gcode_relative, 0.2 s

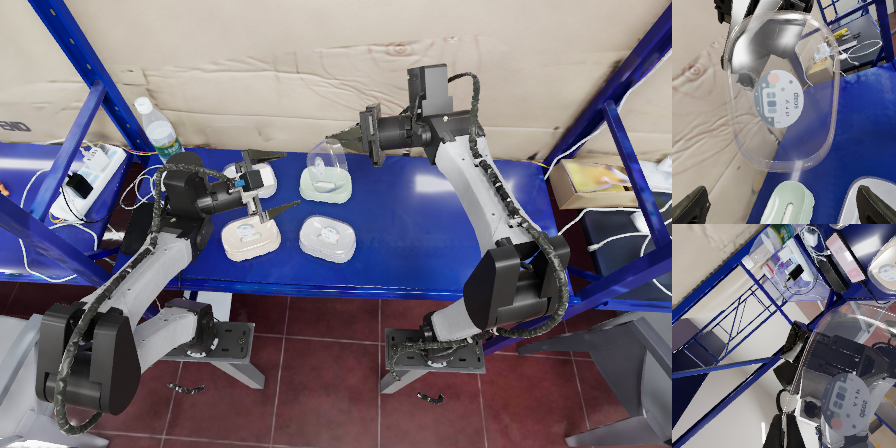R 299 -14 318, 6 96 -28, -62 -19 -76, 5. L 259 70 244, 39 -92 -7, -82 -32 -47, 92. Camera -164 -28 848, 48 0 -88, 4 -100 2

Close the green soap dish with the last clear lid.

T1 G91 G1 X0.0 Y0.0 Z0.0 A0.0 B0.0 C0.0 S0.0
T2 G91 G1 X10.3 Y-13.2 Z-8.7 A-0.6 B0.7 C-0.9 S93.2
